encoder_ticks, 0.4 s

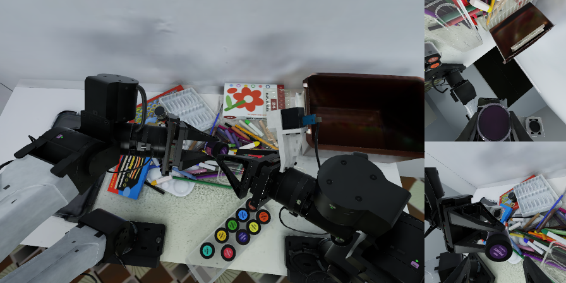R joints 51 34 23 -9 -6 46, 160 -8 204, 49 80 -35, 42 -57 -71, 59. L joints -17 57 32 -23 59 -99, 183 35 185, 9 -92 -39, 81 -16 56, 33. Camera 50 2 557, 36 8 -93, 8 -100 -5
2634,2436,2305,1946,1977,2574,59,1859,2698,2416,1784,2715,920,33

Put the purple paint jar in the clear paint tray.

2637,2562,2361,1950,1976,2568,60,1859,2698,2416,1784,2715,920,26
